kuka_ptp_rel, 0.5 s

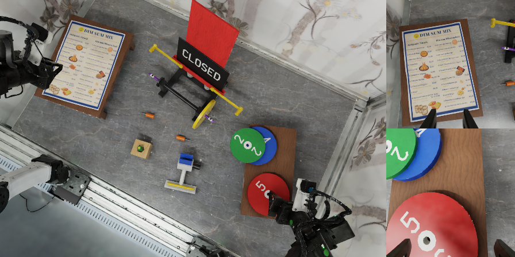R joints -36 82 57 -50 -34 -48, 284 -391 132, 49 34 -80, 34 -92 -19, 88. L joints 17 73 84 -67 10 12, 299 371 292, 57 1 -82, 2 -100 0, 29. Camera 203 -118 1022, 16 9 -98, 46 -89 -1

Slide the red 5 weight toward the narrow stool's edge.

R: PTP_REL {A1 0.05, A2 0.29, A3 0.55, A4 -0.32, A5 -0.01, A6 0.03}
R: GRIP(88.5)
L: GRIP(30.2)
